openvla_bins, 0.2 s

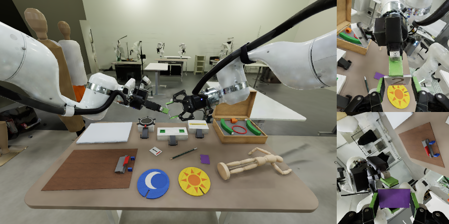R 5 -5 617, -95 32 -2, 32 95 -3, 59. L -8 -3 615, 94 34 -1, 0 -4 -100, 52. Camera 555, 1 -89 -46

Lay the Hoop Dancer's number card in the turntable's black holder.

128 128 128 128 128 128 61 128 128 128 128 128 129 35
